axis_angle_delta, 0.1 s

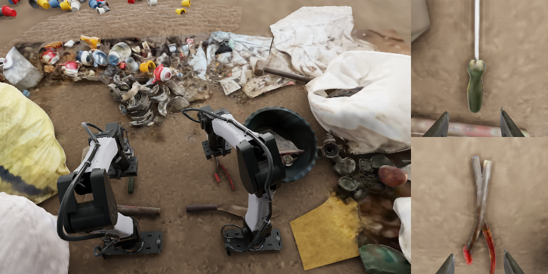R 308 -96 69, 1 -9 -100, 25 -96 9, 50. L 227 251 69, -2 0 -100, 11 -99 0, 53. Camera -145 -21 901, 55 -3 -83, -3 -100 2

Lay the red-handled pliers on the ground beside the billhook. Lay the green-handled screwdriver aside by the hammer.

right position: 0.1 -0.1 0.2; rotation: -0.43 -0.68 -0.59 0.1; gripper: 5.0
left position: 0.0 -0.1 0.2; rotation: -0.38 -0.81 -0.44 0.3; gripper: 5.4
